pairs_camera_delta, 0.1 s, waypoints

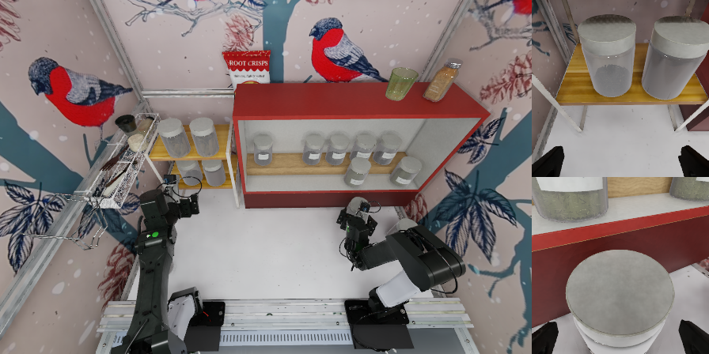R 378 152 902, 40 -49 77, 91 31 -28, 91. L -291 66 764, -1 -40 92, 100 -1 1, 92. Camera 883, 0 -65 -76

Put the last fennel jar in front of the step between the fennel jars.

R: position x=+4 y=-12 z=+21 rotation rx=-0.1 ry=-0.4 rz=-0.1 grip=+1 | L: position x=+0 y=+0 z=+0 rotation rx=+0.4 ry=+0.4 rz=+0.2
